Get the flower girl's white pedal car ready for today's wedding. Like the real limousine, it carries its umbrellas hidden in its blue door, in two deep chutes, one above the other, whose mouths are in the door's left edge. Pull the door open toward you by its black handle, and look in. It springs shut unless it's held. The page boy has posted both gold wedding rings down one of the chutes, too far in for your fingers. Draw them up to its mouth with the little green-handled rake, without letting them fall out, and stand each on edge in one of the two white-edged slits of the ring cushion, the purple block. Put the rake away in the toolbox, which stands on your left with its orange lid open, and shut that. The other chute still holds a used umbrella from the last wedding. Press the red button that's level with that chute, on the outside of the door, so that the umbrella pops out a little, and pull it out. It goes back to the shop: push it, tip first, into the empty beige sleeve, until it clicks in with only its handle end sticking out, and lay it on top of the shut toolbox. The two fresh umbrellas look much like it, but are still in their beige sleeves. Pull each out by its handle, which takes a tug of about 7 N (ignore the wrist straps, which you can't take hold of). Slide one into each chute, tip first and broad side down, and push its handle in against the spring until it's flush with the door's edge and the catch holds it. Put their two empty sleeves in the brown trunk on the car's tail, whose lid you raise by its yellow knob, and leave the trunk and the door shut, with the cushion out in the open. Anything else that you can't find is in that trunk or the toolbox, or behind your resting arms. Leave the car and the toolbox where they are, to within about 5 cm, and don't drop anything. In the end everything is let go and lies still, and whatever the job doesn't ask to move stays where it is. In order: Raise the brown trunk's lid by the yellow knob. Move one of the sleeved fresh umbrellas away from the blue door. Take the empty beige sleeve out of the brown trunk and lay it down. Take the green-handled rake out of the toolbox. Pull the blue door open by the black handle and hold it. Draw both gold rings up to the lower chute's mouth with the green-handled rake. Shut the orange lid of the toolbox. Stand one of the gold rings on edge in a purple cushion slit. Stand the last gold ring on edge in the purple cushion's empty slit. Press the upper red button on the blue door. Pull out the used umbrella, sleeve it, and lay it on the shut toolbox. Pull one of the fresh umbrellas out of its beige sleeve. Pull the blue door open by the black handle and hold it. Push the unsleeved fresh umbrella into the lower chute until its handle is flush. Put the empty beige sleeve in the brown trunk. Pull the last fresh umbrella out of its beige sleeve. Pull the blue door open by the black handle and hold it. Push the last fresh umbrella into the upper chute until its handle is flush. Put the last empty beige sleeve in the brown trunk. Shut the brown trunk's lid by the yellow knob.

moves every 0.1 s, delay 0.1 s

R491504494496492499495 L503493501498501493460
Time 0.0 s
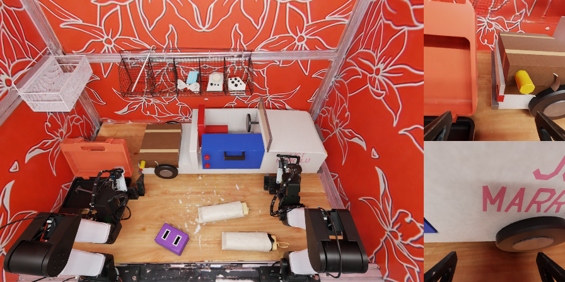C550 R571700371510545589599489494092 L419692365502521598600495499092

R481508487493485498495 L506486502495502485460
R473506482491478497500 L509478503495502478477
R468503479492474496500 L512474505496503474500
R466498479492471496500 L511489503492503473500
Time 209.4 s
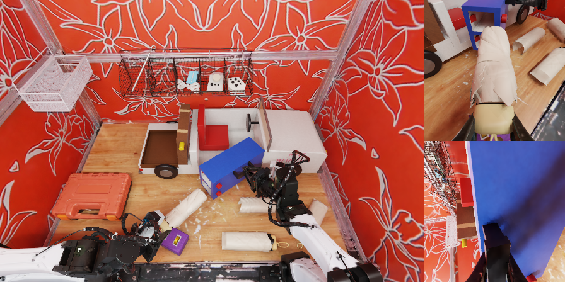C550 R531673359443528577516596477022 L465679307558549565573504432034

R506486528505535504490 L523482506504509490490
R507487528504535504490 L534477505505515487490
R508488527504535504490 L543473502505520484490
R506489525504532503490 L546475509507522484490
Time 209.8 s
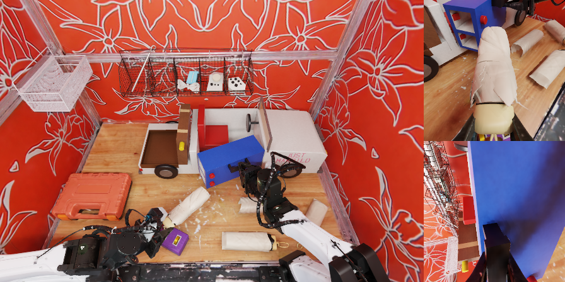C550 R527673365463528589510596474022 L468679310561548563570503429034

R504491523504530503490 L546477518509523485490
R504492519503525502490 L541482525511523487490
R504493516503520502490 L538484523512526487490
R504494512503516501490 L533485518513530487490
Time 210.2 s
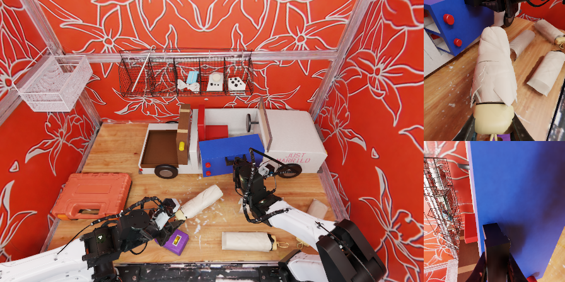C550 R525673370483529594504596472022 L476683319569549553561501420034

R503495510503514501490 L529486515514532487490
R503495508503512500490 L524485515515534487490
R504495505503509500490 L521486514516535487490
R504495503503507500540 L516490513515536488490
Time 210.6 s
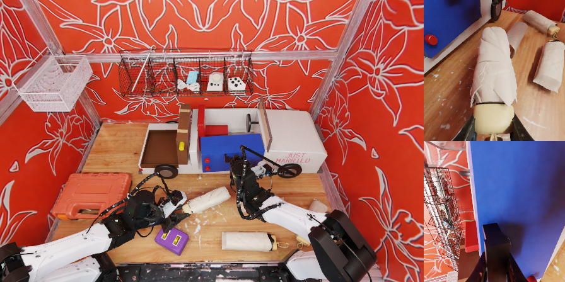C550 R524673373491529595502596472022 L479692327578550537543499410034

R504495502503506500540 L514490512515536488490
R503495502502505500533 L513492513512535487490
R499498501 L511497512509534488490
R501503486498503499500 L511498510507528489490
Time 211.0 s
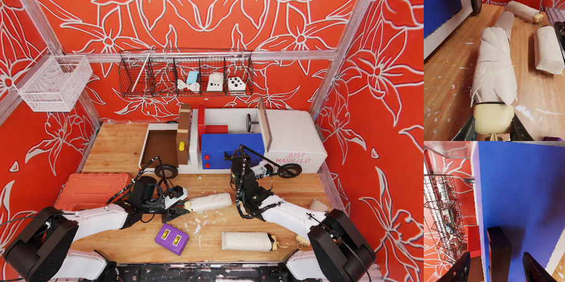C550 R526672374496527596501596473061 L479700334586549516520497402034

R504508471495504497500 L511498508506523490490
R507511458493505496500 L510498506504518490490
R506515462492504496500 L508495504503515491490
R508522468486502497525 L506503499502511492490
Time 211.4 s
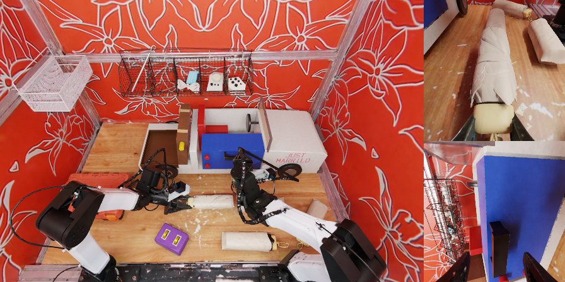C550 R528670365500529596501596471062 L481706340589546502503498400034

R508525474479499499525 L504510494502508492490
R510526475475497500513 L504507492501507492490
R510522476474496502500 L504499493502506492490
R512526476473497502500 L504489494503506491490
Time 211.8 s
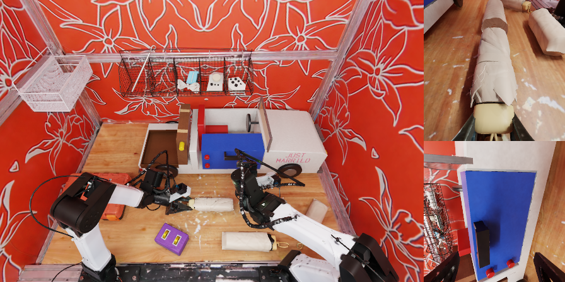C550 R532673360501544590501590456086 L481712340588547499501496400034

R512531474471496501500 L504485494503506491490
R511533474470496501500 L504487493502506492490
R512532474470496501500 L504488492501506492490
R511531474470495501500 L502492495501503495490
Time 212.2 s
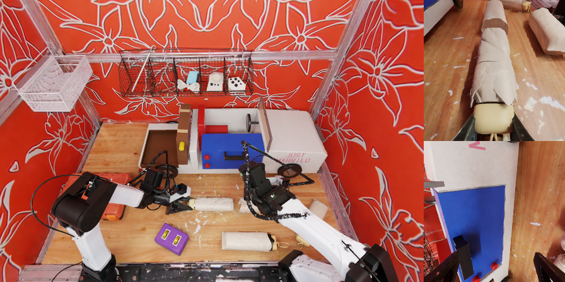C550 R539678355501565576499576435086 L481711341589546500501498400034

R510532474469494500500 L500496498501501499490
R510532474469493500500 L500496498
R510530473469493500500 L500496498
R510528472470493501500 L501494497501502497490
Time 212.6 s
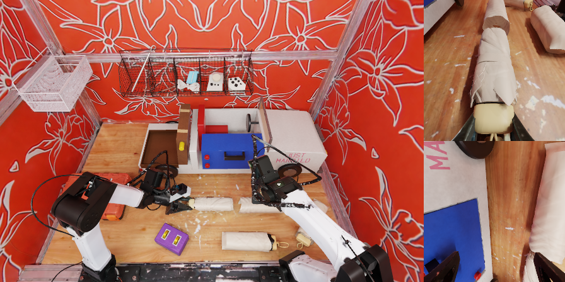C550 R546685350500584554497554416086 L481712341588548501502498400034

R510526472470493501500 L502493496501502496490
R511526472470493502500 L502492496501502496490
R511525472470494502500 L502492496501503496490
R512523474471495502500 L502492496501503496490
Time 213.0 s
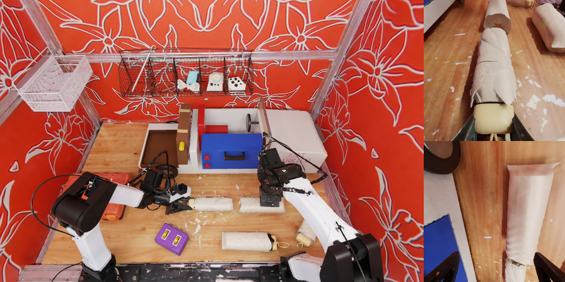C550 R552690346499595533497533406086 L481713341588548501502499400034

R511521477473496502500 L502492495501503496490
R505516482480496501500 L502492495501503496490
R503515483482496501500 L502492496501503496490
R503513483483496501500 L502492495501503496490
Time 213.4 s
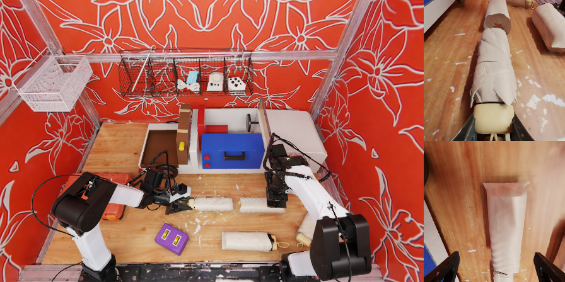C550 R557694342498599512496512401086 L481713341588548501502499400034

R504513484483497502500 L502492495501503496490
R504513485485497501500 L502492496501503496490
R500510486488496501500 L502492495501503496490
R497507488491496501500 L502492496501503496490
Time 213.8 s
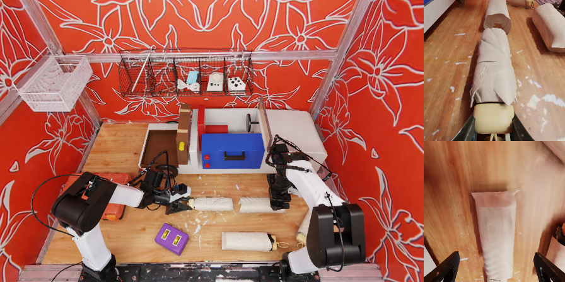C550 R560696340498600501496501400086 L481713341588548501502499400034

R495506490493496501500 L502492496501503496490
R494505495495497501500 L502492495501503496490
R494505498497497501500 L502492495501503496490
R494504501499497501500 L502492496501503496490
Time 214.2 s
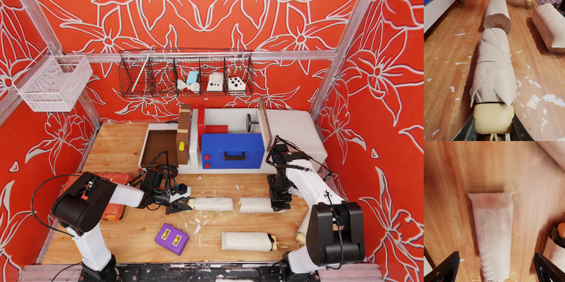C550 R560696340497600499497499400086 L481713341588548501502499400034

R493504503500497501500 L502492496501503496490
R493504502499497501500 L502492495501503496490
R493504500499497501500 L502492495501503496490
R494505499498497501500 L502492495501503496490
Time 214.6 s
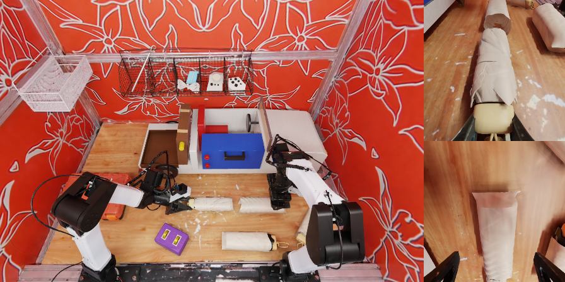C550 R560696341497600501497501400086 L481713341588548501502499400034

R494505497497497501500 L502492495501503496490
R494505497497497501500 L502492496501503496490
R494505497497497501500 L502492496501503496490
R494505497497497501500 L502492496500503496490
R494505497497498501500 L502492496500502496490
R494505497497498501500 L502492496500502496490
R494505497497498501500 L502492496500502496490
R494505497497498501500 L502492496500502496490
R495505497497498500500 L502492496500502496490
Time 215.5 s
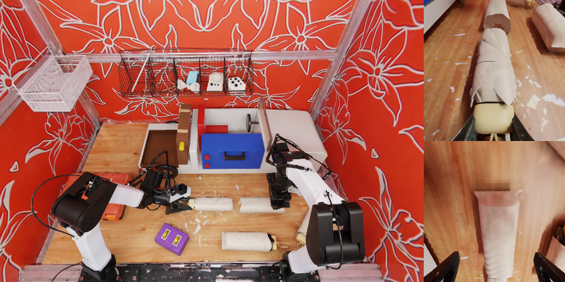C550 R560696341496600502498502400086 L481712341588548501502499400034

R496505497497498500500 L502492496500502496490
R497504497 L502492497500502496490
R497503497 L502492497500502497490
R497503497 L502492498501502497490
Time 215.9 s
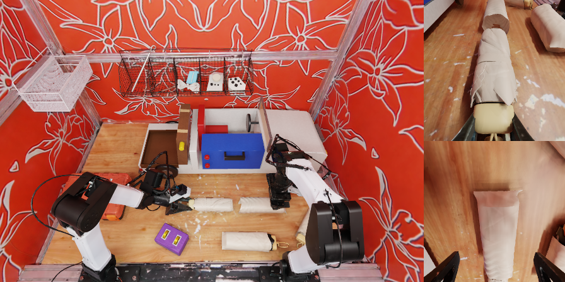C550 R560697341496600501498501400086 L481713341588548501502499400034

R497503497 L502492498501502497490
R497503497 L502492498500502497490
R498503497 L502492498500502497490
R499503497 L502492498500502497490
R499502498 L502492498500502497490
R499501498 L502492498500502497490
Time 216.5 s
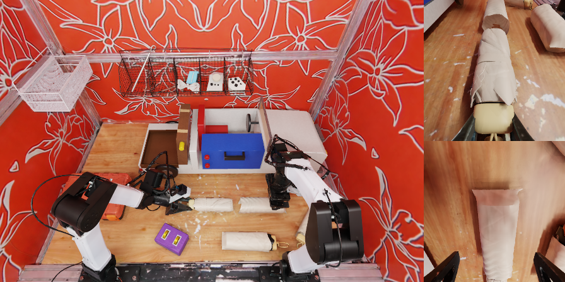C550 R559697341496600500498500400086 L481712341588547501501499400034

R500501498 L502493498501502497490
R500501498 L501494499
R500501498 L501496500
R500501498 L501497500
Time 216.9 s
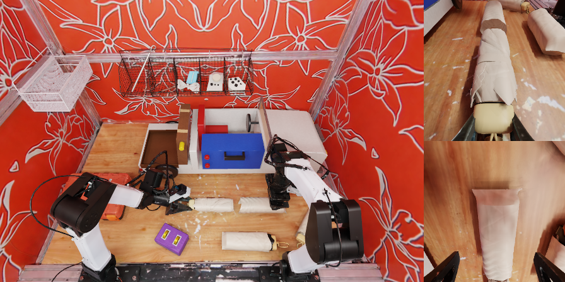C550 R559697341496600500499500400086 L481711340589546499500498400034

R500501498 L500498501
R500501498 L500498501
R500501498 L500498501
R500501498 L500498501
R500501498 L500498501
R500501498 L500498501
R500501498
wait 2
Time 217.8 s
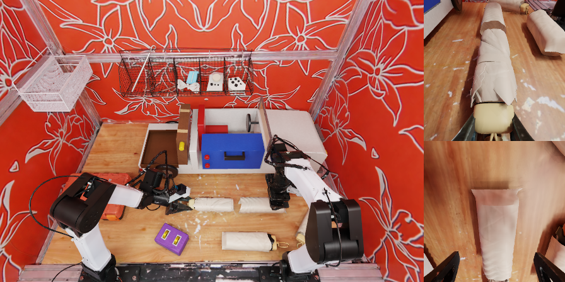C550 R559697341496600500499500400086 L481711340589545499500499400034

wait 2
R499515500500499500500
R498529502501499501500
R497530504
R497527506503499501500
R497522507504499500500
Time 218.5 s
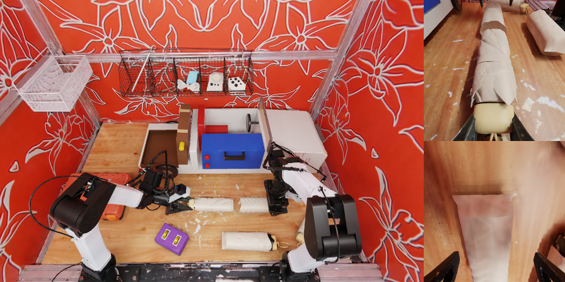C550 R559705338496600495499495400086 L481711340589545499500499400034

R498521504502499500500
R499515504
R500512506
R500511506
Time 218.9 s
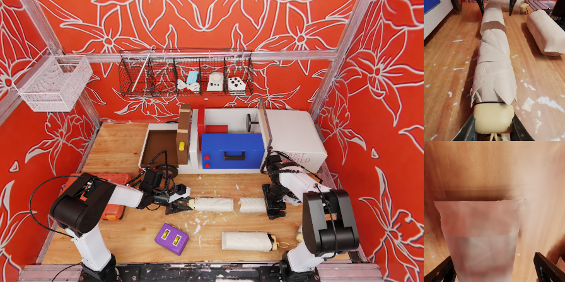C550 R558711338496600495501495400086 L481711340589545499500499400034

R500512504
R500511503
R500507504
R500503505
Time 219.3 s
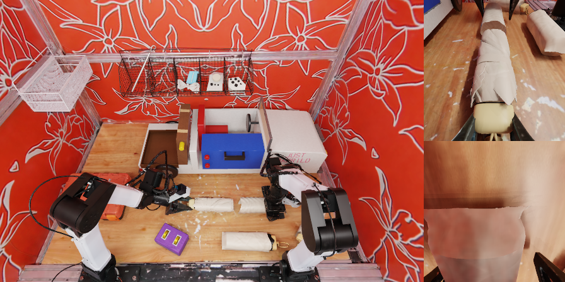C550 R558715337496600495501495400086 L481711340589545499500499400034

R500498510503500500500
R501494513504501500500
R501494513504500500500
R501494512504500500500
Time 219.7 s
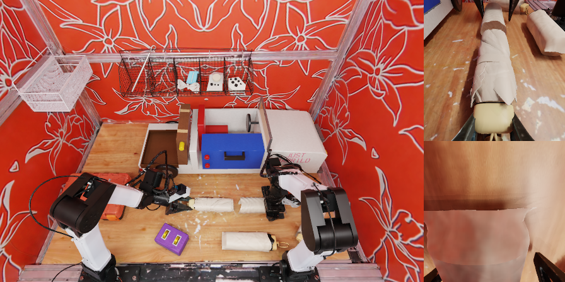C550 R558715338496600496501496400086 L481711340589545499500499400034

R501495510504500500500
R501496509503501500500
R501496509503501500500
R501496509503501500500
R501496509503501500500
R501496509503501500500
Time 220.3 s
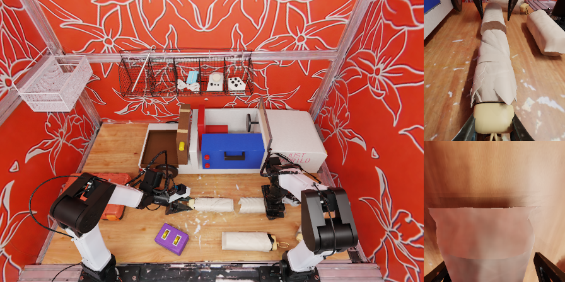C550 R558714339496600497501497400086 L481711340589545499500499400034

R501497507
R500498505
R500499503
R500499502
